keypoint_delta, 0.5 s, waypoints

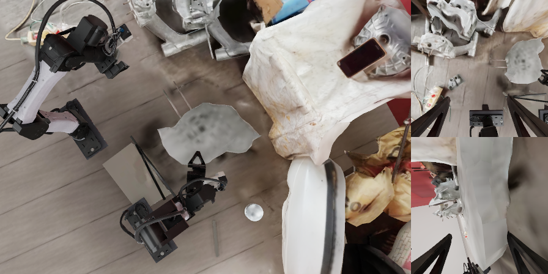R -35 1439 96, 8 49 87, -4 87 -49, 92. L -277 1137 404, 38 89 26, 55 1 -83, 92. Camera 1554, 0 99 13, 100 0 0

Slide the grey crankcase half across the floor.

R489525545554513487525507484
